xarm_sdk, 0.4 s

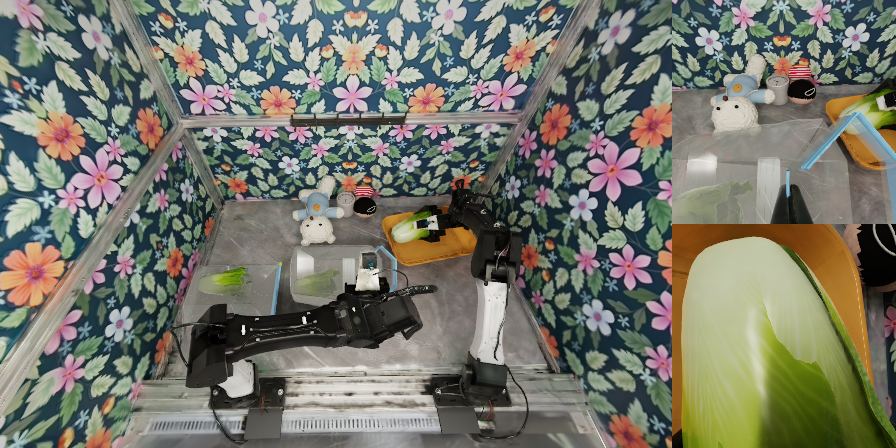R 555 -268 53, 36 65 -67, 82 12 56, 94. L 230 -9 279, 96 2 -28, 1 -100 -4, 1. Camera -124 52 890, 64 1 -77, 0 -100 -1
right.set_servo_cartesian([555.2, -267.7, 53.2, 140.1, -29.5, 120.8])
right.set_gripper_position(812)
left.set_servo_cartesian([229.8, -9.4, 279.3, -172.6, -73.7, -6.8])
left.set_gripper_position(11)

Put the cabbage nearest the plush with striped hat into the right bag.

right.set_servo_cartesian([554.9, -262.4, 53.1, 140.2, -29.6, 121.2])
right.set_gripper_position(817)
left.set_gripper_position(0)
